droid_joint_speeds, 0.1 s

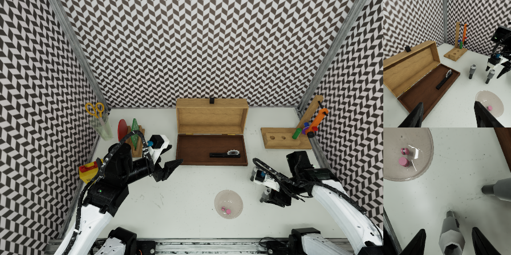R joints 3 60 39 -57 -23 -63, 184 -226 97, 16 40 -90, 93 -36 0, 57. L joints -20 44 45 -17 34 11, 236 125 305, 56 -79 -26, -82 -58 -1, 64. Camera -119 57 879, 63 1 -77, 0 -100 -2

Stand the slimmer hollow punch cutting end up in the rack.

[0.01, 0.01, 0.00, 0.01, -0.06, 0.00, 0.40, 0.00, 0.00, 0.00, 0.00, 0.00, 0.00, 0.32]
